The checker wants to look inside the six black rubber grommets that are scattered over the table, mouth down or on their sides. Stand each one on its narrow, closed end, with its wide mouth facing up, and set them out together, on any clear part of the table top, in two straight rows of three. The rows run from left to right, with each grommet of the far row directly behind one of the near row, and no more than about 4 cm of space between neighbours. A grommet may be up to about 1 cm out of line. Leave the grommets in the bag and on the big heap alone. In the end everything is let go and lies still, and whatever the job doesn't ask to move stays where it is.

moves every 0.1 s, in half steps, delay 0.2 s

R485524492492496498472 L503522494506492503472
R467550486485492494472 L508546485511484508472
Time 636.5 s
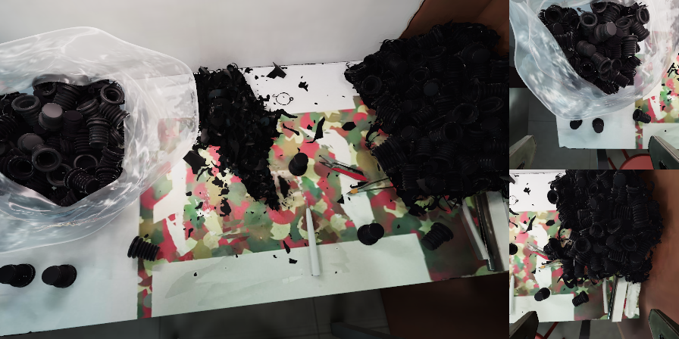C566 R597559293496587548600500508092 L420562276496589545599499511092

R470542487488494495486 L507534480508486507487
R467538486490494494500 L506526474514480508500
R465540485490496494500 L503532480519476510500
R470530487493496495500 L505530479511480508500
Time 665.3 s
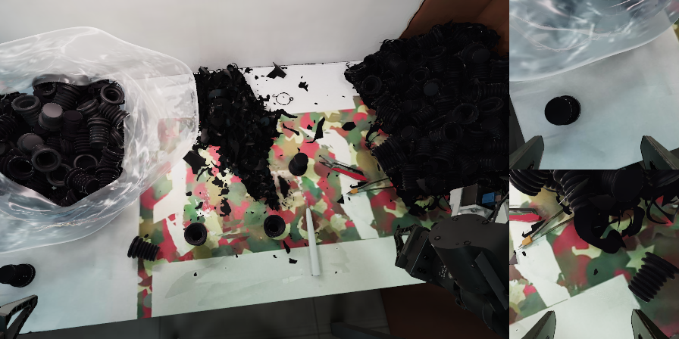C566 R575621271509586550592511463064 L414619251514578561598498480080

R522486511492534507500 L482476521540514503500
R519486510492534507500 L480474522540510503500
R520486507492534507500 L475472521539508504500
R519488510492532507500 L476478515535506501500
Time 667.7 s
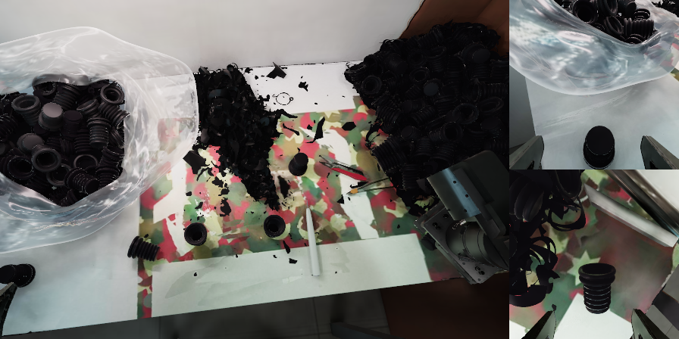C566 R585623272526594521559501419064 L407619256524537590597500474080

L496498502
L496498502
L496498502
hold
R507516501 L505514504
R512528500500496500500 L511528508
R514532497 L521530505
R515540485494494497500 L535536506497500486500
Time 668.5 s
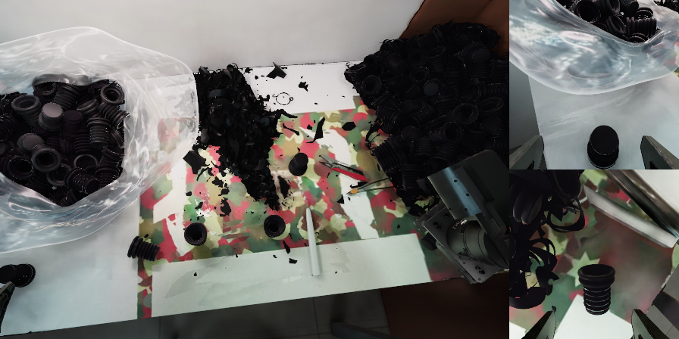C566 R585623274526594522558504419064 L404620257521538590596507475080

R509540484494494497500 L531534506497500486500
R509540484494494497500 L529532507496500484500
R509536484494496497500 L530530504496500484500
R509530484494496497500 L529524503497500486500
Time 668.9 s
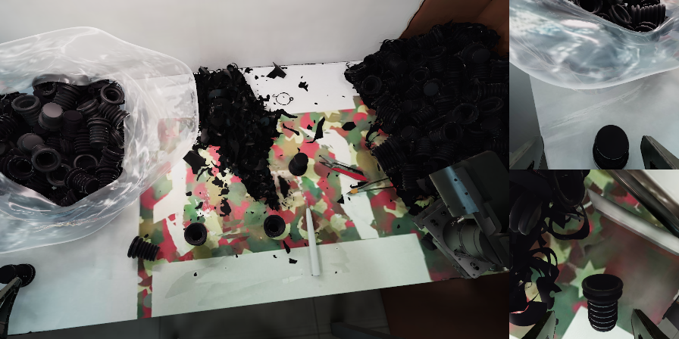C566 R586627275526594523559504419064 L405624259521538590596507474080

R508530485494496497500 L528526501497500486484
R509530484494496497500 L526526502498500488484
R509532484494496497500 L529528503497500486493
R508528482494496497500 L530522500497500486500
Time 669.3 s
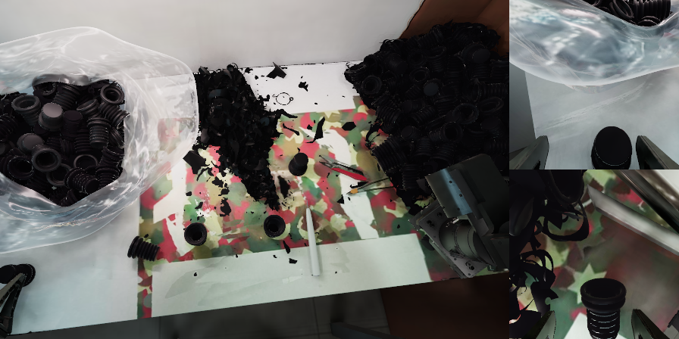C566 R587629275526594523559503419064 L405627260521537590597506475065

R508524482494496497500 L529516498495500487500
R507520483495496498500 L525512496496500489500
R507518483495496498500 L525512496497500490500
R507518483495496498500 L523512497498500492500
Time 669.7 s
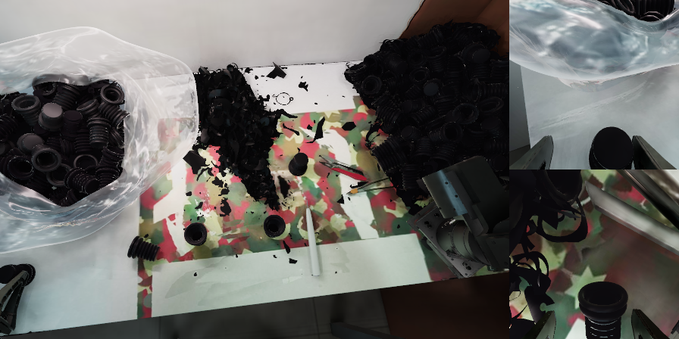C566 R587631275526594522559503419064 L406628261522537590597504475065

R507518483495496498500 L523512497498502492500
R504512486 L519508497496502493500
R503506494 L511506499
L506504499
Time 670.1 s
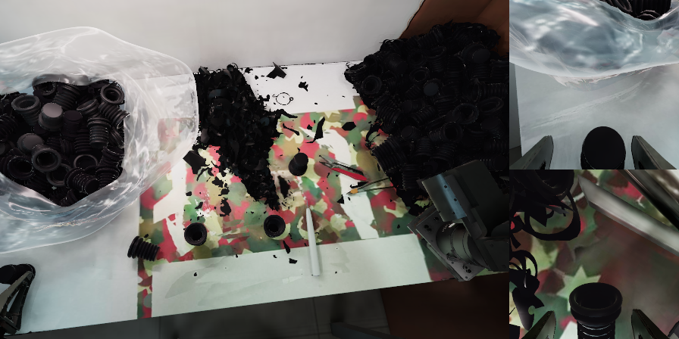C566 R588632273526594520560501420064 L408628261523537590597502475065

L504502498
hold
hold
hold
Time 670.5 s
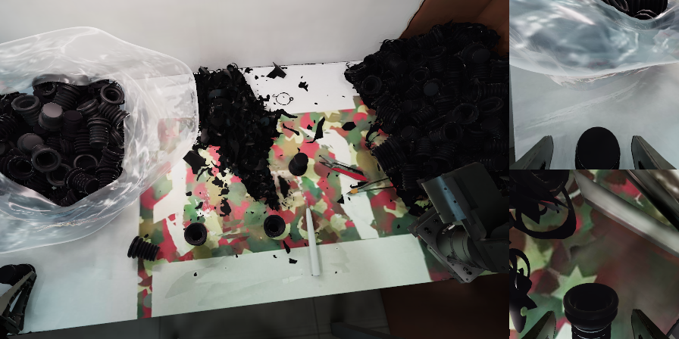C566 R588633273526594520560500420064 L409629260524537590597500474065

hold
R498500501500500500460 L499502498501500502460
R498500501500500500460 L497502499501500502460
R500500500500500500477 L499502498501500502475
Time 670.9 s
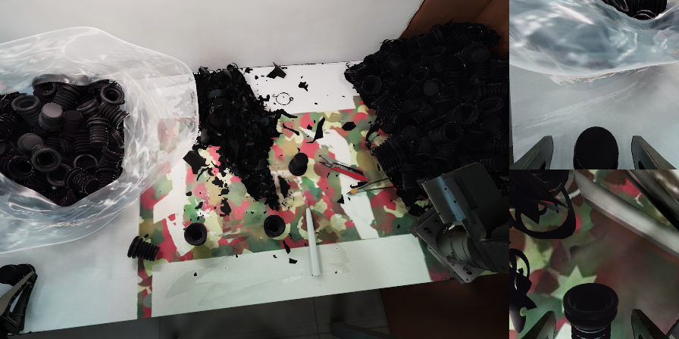C566 R588633273526594520560500420036 L409629260524537590597500474036

R500500500500500500492 L500500500501500502491
R500500500500500500492 L498500501501500502492
R499500498500500500493 L500500500500500500492
L500500500500498500492
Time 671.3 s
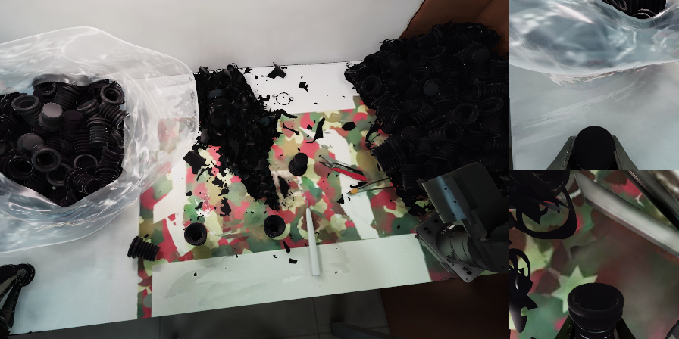C566 R588633273526594520560500420028 L410629260525537590597499474027

R496478502 L494478494
R493458504 L491458487
R488430507 L479432477502500508490
R478406519512502505490 L456414474505502522490
R478426523515502506490 L456436483508502532490
R480454522514502504490 L460466494509504538490
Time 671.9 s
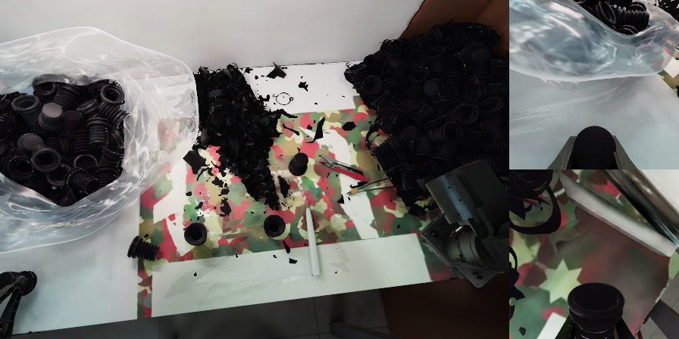C566 R588625270528595516560496420028 L411620256527537589596486476027

R486476517510500501490 L473484501505504527490
R489480513508500502490 L478486501503502519490
R490480515508500502490 L478486501503500514490
R492480514508500502490 L478486501502500512490
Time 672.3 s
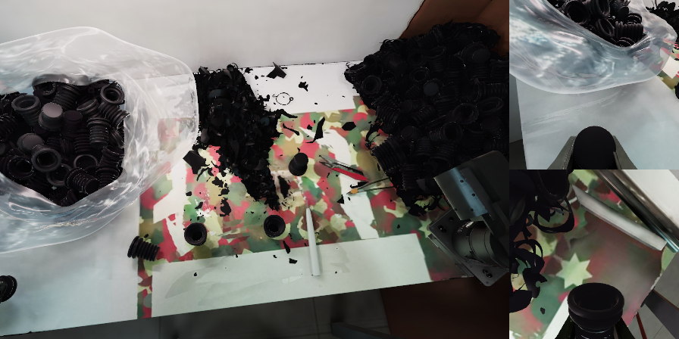C566 R587623271527595517560498420027 L410618255526537589596496474026

R492482514507500501490 L480488502502500508490
R494486510 L489492501
R498492505 L496498500
R503498501
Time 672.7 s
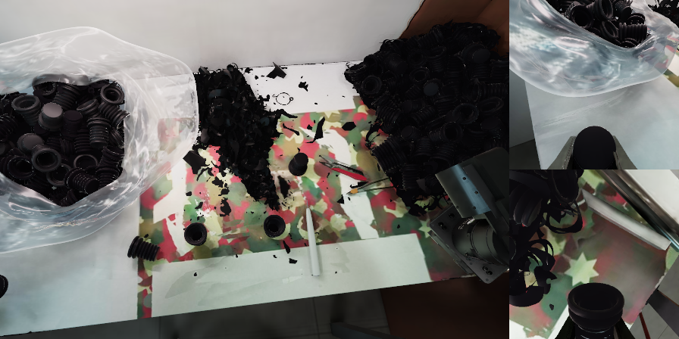C566 R586621272526594520560501420027 L407617255524537590596500474026

R503498501
hold
hold
hold
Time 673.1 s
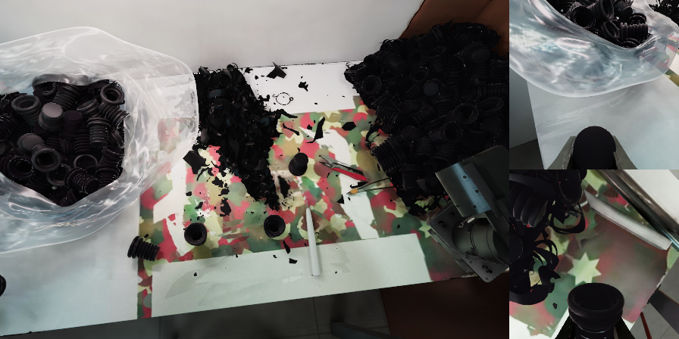C566 R586621272526594520560500420027 L407617255524537590596500474026

hold
R487502498500488500490 L529502503488498502490
R472506495500476500490 L557506505477496503490
R463508491500462500490 L590512506465494499490
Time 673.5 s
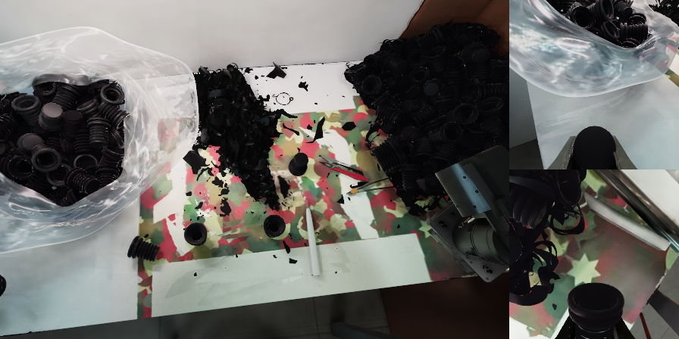C566 R585620272526594521562501421027 L408616256522540589596506474026

R463512486497454499490 L601526502456488485490
R478516485496466497490 L569532497463484477490
R480524479494462497490 L560538493460478476490
R476528477492458498490 L571542493455480479490
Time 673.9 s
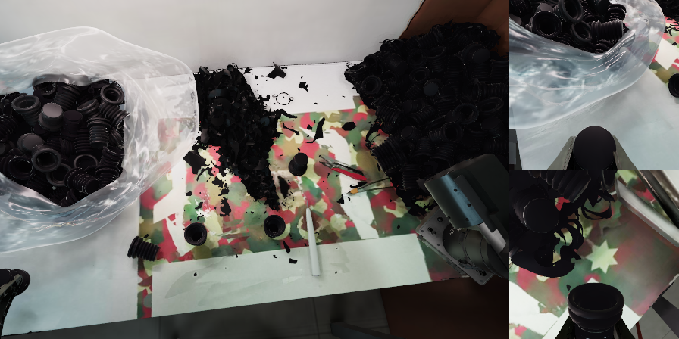C566 R579619273521593529575503434027 L421614258520553582595509471026

R481526478492464498490 L557538492463482486490
R479526477492462498490 L549540489458474486490
R471528477492456498490 L557548487450472488490
R478526476490464499490 L542542489460474490490
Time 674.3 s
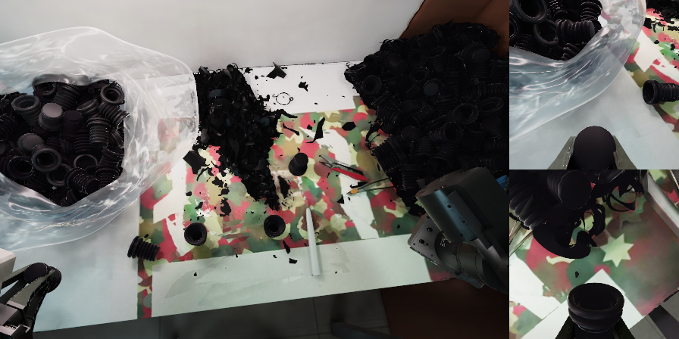C566 R575620272517593533586503449027 L434615259522564574595504468026

R476526477489460497490 L529538491460464497490
R471528475492456498490 L537534496458464502490
R478528476492462498490 L527522499468470504490
R477528474490460499490 L518512508470462507490
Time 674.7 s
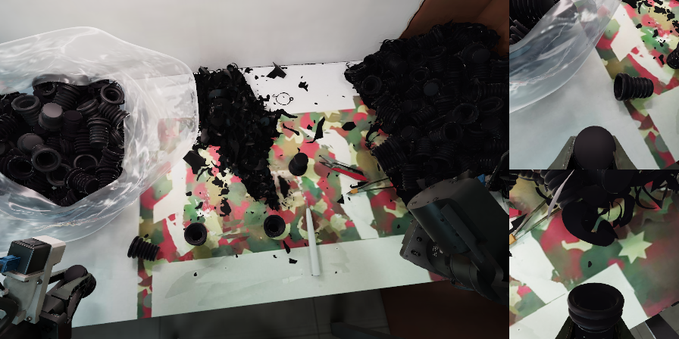C566 R570621271511593535594502466027 L447620256524578558594495468026

R472528474492454498490 L529504516469464510490
R465534473492446498490 L550504516465472510490
R466538471491442496490 L551504518466470512490
R479548475490442494490 L550504516466470512490
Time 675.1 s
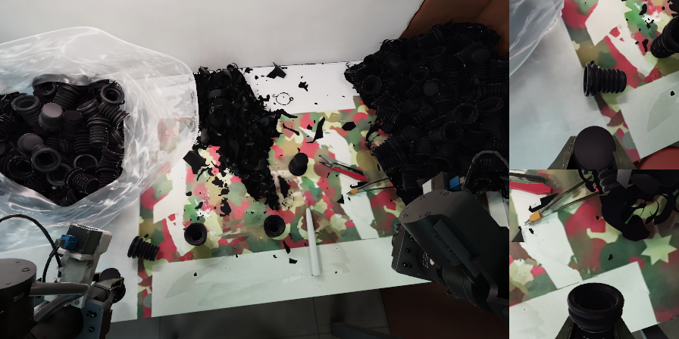C566 R564622270503593538599502487027 L456622256518589541596492474026

R491554475490440494490 L552504517467472511490
R501558477488448495490 L553504514467476511490
R504556478488454495490 L555502513469480510490
R505550479489468497490 L557504512468482508490
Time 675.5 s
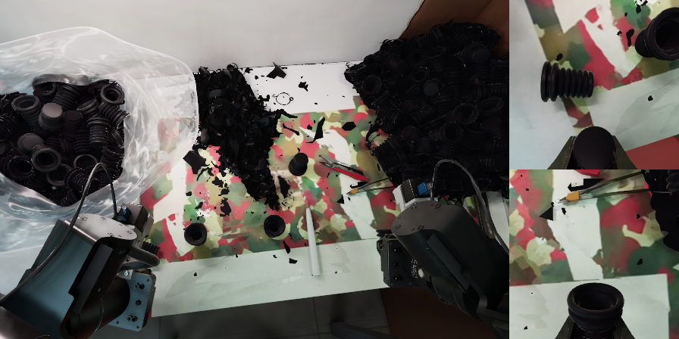C566 R561626269496593538599500510027 L465623257510597521598493482026

R506550478489480497490 L558506510467484506490
R509544479489488497490 L557508505464486506490
R512538480489494497490 L558510502464488506490
R512530480489496497490 L555514500463490504490
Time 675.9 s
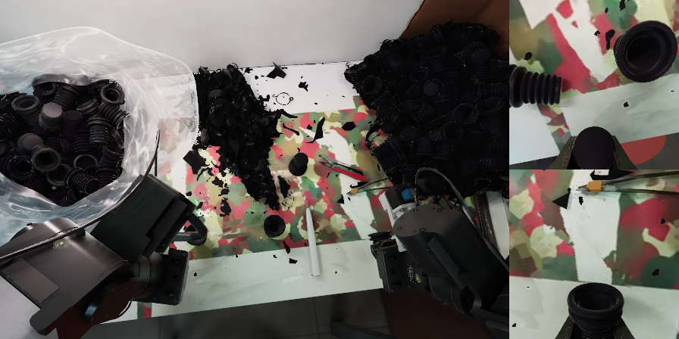C566 R560629269492592537598500522027 L473623259504600502599496490026

R511528483490496499490 L551518497462490505490
R511528483490496499490 L537526496462492505490
R511528483488496500490 L528534496463492504490
R508524485490498499490 L515530494474494503490
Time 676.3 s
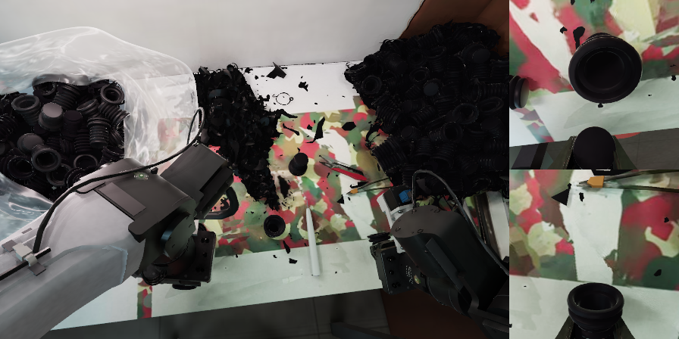C566 R561630269492593537597500522027 L480625259501598480600498494026

R503514489493498499490 L509526495480496502490
R502506495 L504522498483496502490
L502526499483496502490
L501524497486498503490
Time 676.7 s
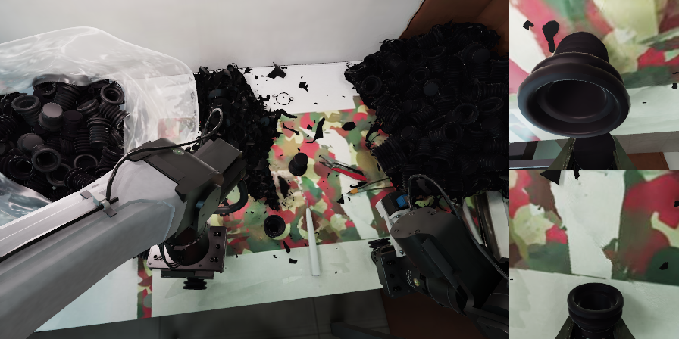C566 R562633267492594533597500524027 L482628259501595468600498497026

L500522496490500503490
L501522497
L499524498
L499522498
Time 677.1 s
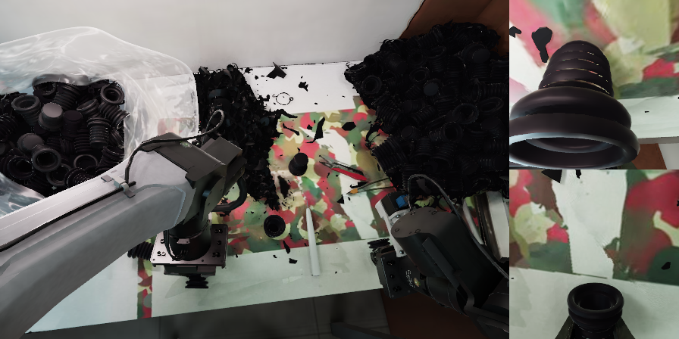C566 R562633267492594532597500524027 L482630258501593464600499498026

L497520499
L496518497
L496518497
L496516497
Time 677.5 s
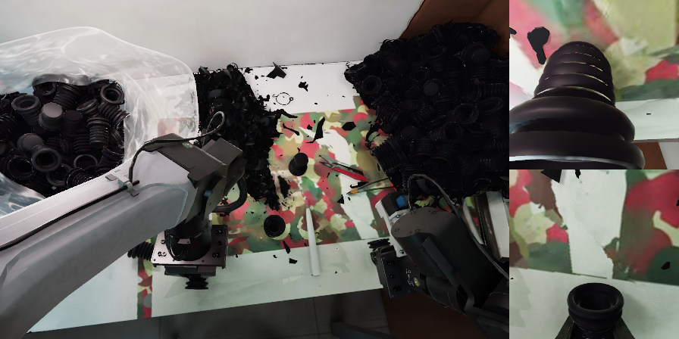C566 R562633267492594532597500524027 L482631258500593463600499498026

L496516497
L496514497
L496510497
L496506497
L496502497
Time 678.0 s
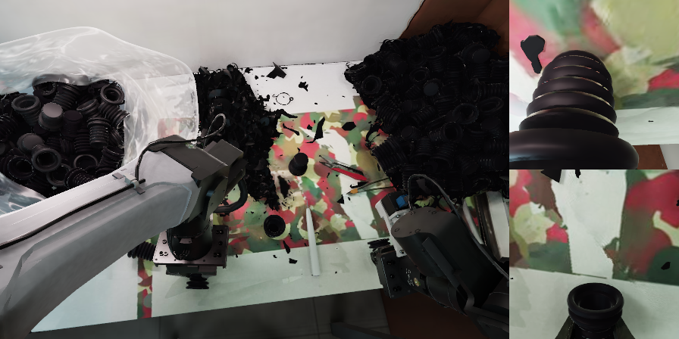C566 R562633267492594532597500524027 L482632258500593462600499498026

L496502497
L496502497
L496502497
L496502497
L496502497
L498502496
L496502497
L496502497
L496502497
R500500500502500499540 L498502496501500502540
R500500500502500499540 L498502496500500500540
R500500500502500499526 L499500498501500502526
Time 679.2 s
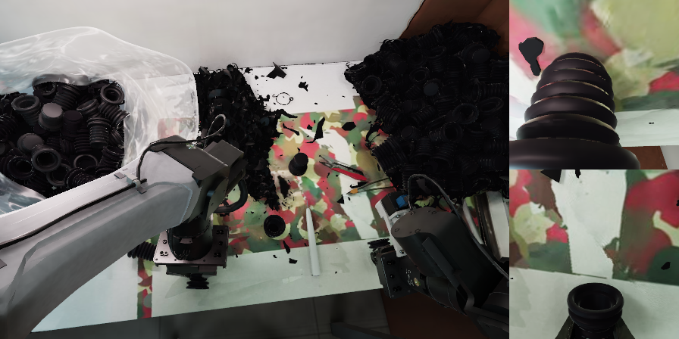C566 R562633267492594532597500524044 L482633258500593462600499498044

L502496504502500499506
L502496504
L502496504
L502496504
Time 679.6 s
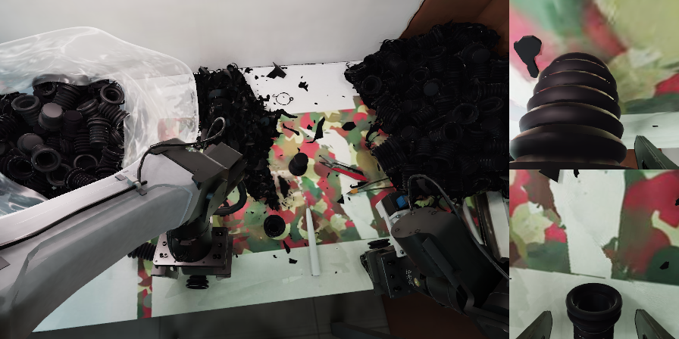C566 R562633267493594533597500524070 L482633258500592462600499498070

L502496504
R496476505 L506472506
R493452508 L507450510
R488440516494500501500 L510444515514500497500
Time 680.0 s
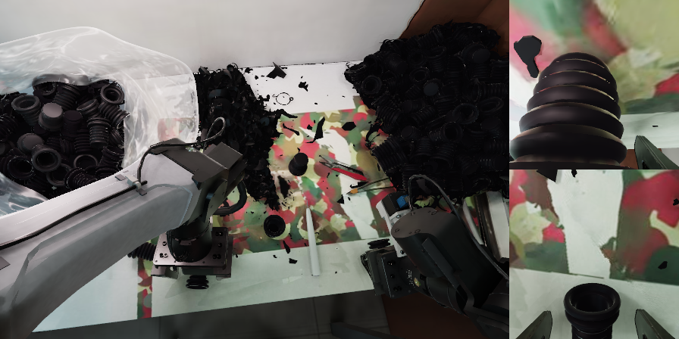C566 R563634266494595532597498523070 L482633257499592461600500498070

R477434529489502506500 L515450524529500495500
R473454530478502505510 L512460518543500495511
R475478525467500502510 L508472507548500497511
R476492518460498501505 L498484492548498501505
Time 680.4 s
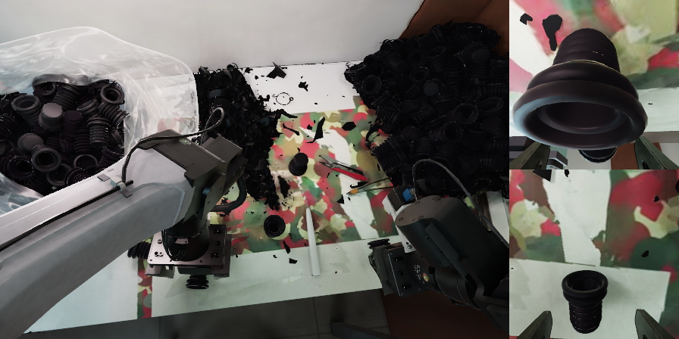C566 R564627267499597523598496521075 L482627260501595470600499497076

R475496513458496502500 L493490488549496503500
R474498512459496504500 L491492491550494505500
R475502509459496504500 L489492492550494505500
R477502508459498504500 L488494495552492504500
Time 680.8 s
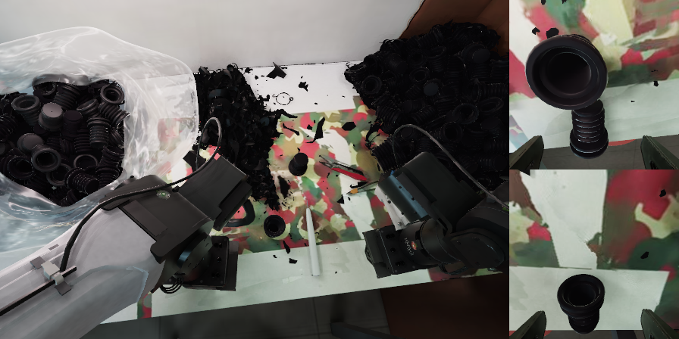C566 R564628267506600499598494519079 L483626258503600497600497495080

R478504510459500504500 L487494493552492504500
R477504512467500506500 L487496498552492504500
R477506512473500508500 L488498502552492504500
R478506510484498509484 L486500508554492503500
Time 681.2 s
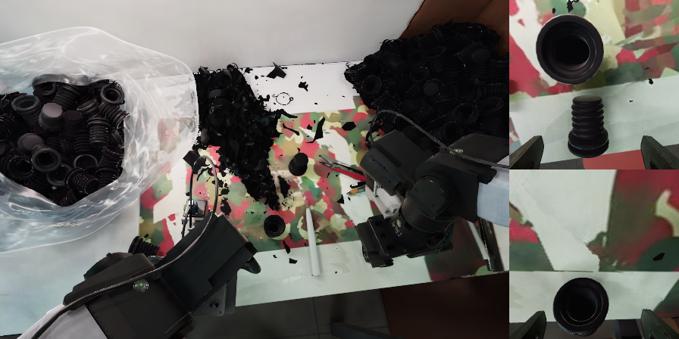C566 R564631267511596475598494519079 L483626256504597524600497494080

R479508511492498511484 L484502509554490503500
R481502511497500511493 L485500510556490503500
R482500512499500510500 L483498511556490503500
R483498514500500509500 L483496511556490503500
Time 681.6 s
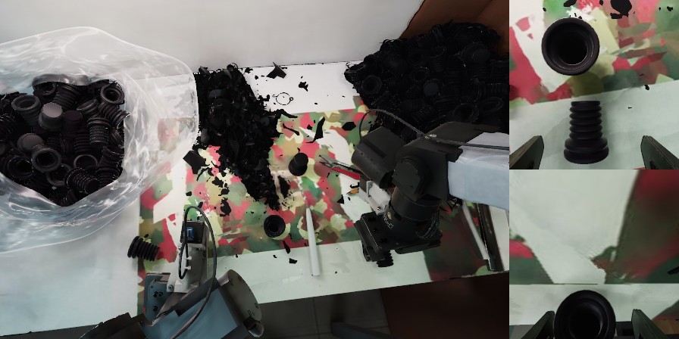C566 R563632266511594468598495520064 L484629256505587549600498494080

R483498514500500509500 L482494512557490501500
R483496514500500509500 L482494512558490502500
R484496513500500509500 L478498510557490505500
R486496512500500509500 L474502507548490508500
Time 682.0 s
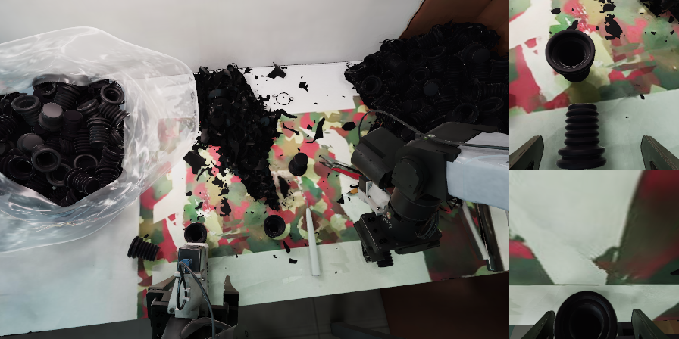C566 R563633266511594467598496520064 L485629257507570571600496494080

R490498507501500506500 L474500507541490508500
R495500503 L479500507528492505484
R498500501 L484502504517494507484
L487500500510496506493
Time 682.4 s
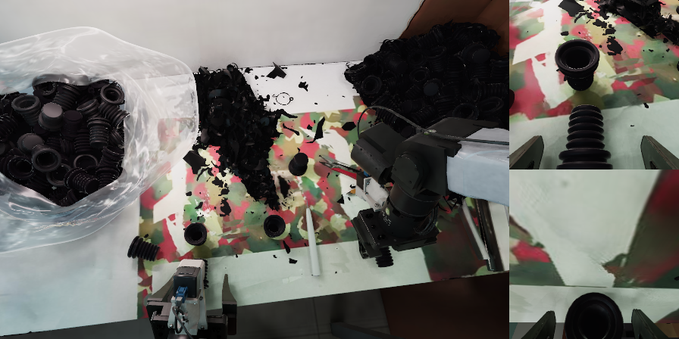C566 R561632267508594467598499520064 L483631258505554584600498496072

L491498500506498503500
L496496500
L495498498
L495498498
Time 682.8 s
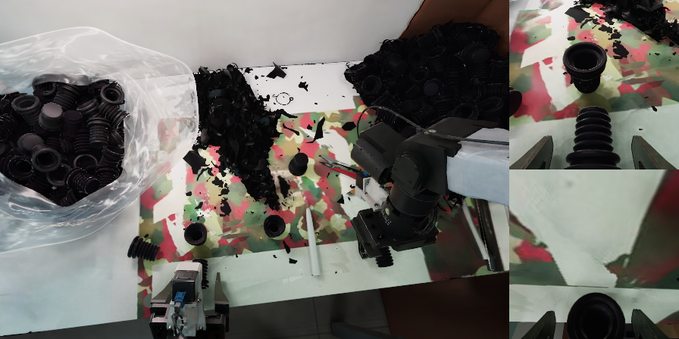C566 R561632267507594467598499520064 L482631258503552585600500497065

L495498498
L496498500
hold
hold
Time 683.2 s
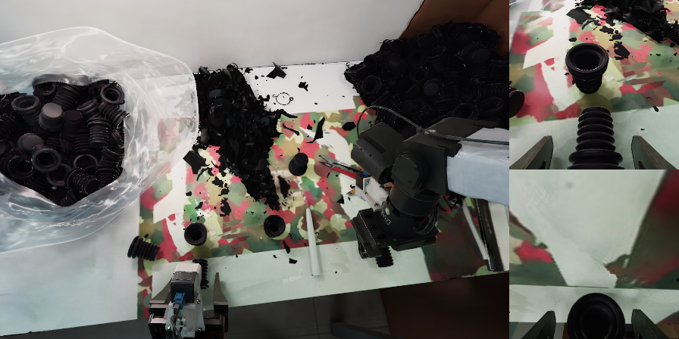C566 R561632267507594467598499520064 L482631258502551586600500497065

hold
hold
hold
L502500499500500500460
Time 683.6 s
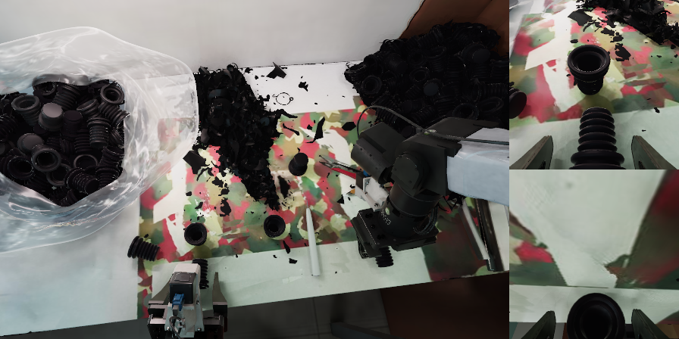C566 R561632267507594467598499520064 L482631258502550586600501497065

L502500499500500500460
L502500499500500500477
L500500500500500500487
L500500500500500500487
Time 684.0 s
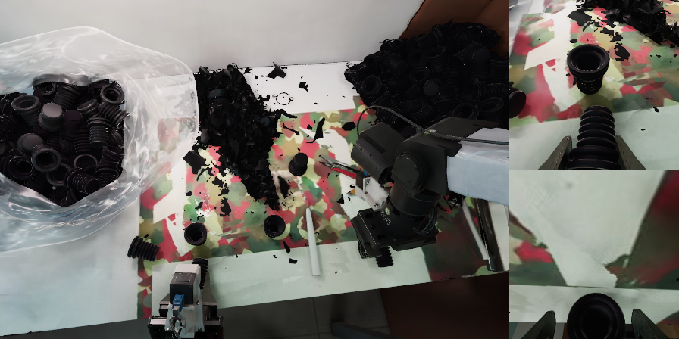C566 R561632267507594467598499520064 L482631258502550586600500497035

L500500500500500500487
L503480494
L507458487
L512430475501498493490
L525406471504498482490
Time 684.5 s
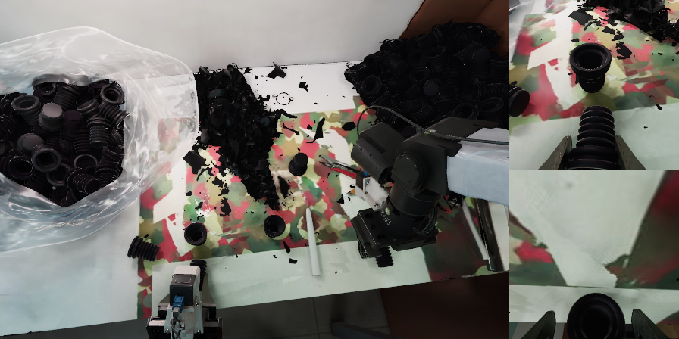C566 R561632267507594467598499520064 L479631256499552585600508496035

L534420484506496474490
L533448498507494471490
L522472504505494479490
L515480503502496487490
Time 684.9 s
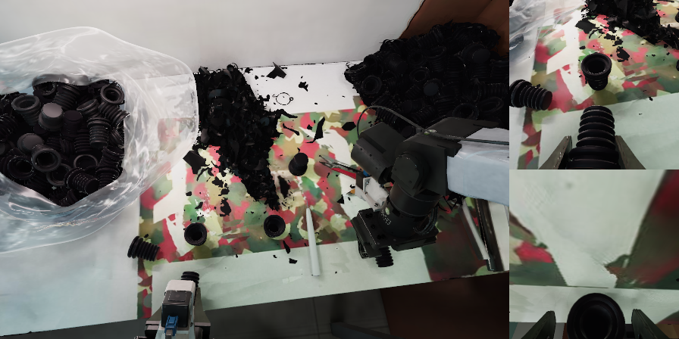C566 R561632268507594467598499520064 L480622252500551586600506496035

L515480503501498490490
L515480503501500490490
L515482503502500492490
L510488501
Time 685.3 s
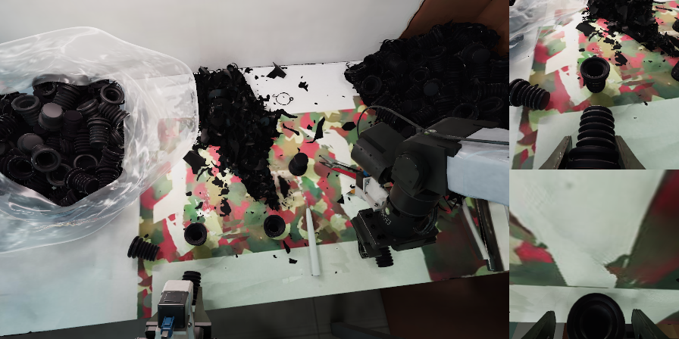C566 R561632268507594467598499520064 L481620252501551586600502498035

L505494502
hold
hold
hold
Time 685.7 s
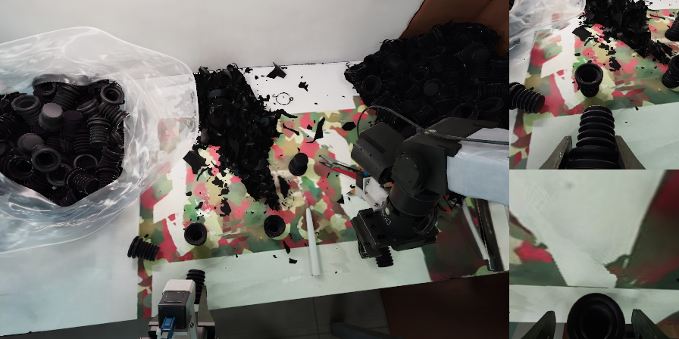C566 R561632268507594467598499520064 L482619253502550586600500498035

R500500500500500500460
R500500500500500500460
R500500500500500500477
R500500500500500500485
R498500501500500500486
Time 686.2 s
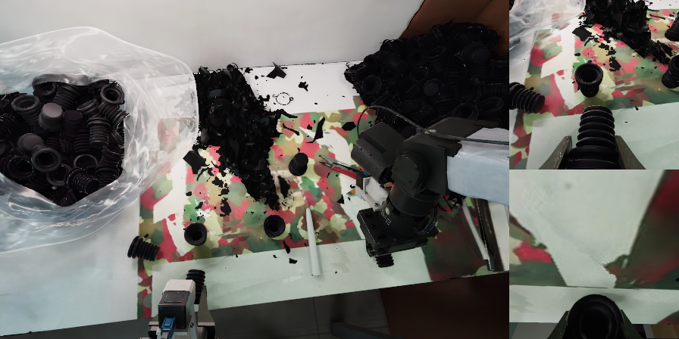C566 R561632268507594467598499520035 L482619253502550586600500498035

R498500501500500500486
R496478505 L506500511491506505490
R495458507 L511502519482512510490
R497436506 L516504525471522518490
R500424500 L522510524461530524490
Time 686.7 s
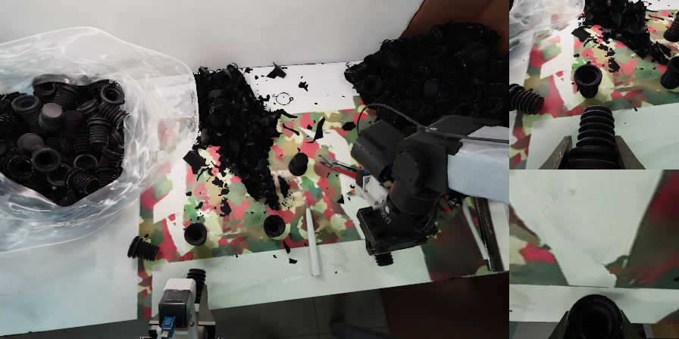C566 R561630269507594467598499520035 L482618254502551586600500497035

R500442500 L530512522455536527490
R497464504506500503490 L533514519453540526490
R501484497 L533518514452542524490
R503488494 L533522514452542524490
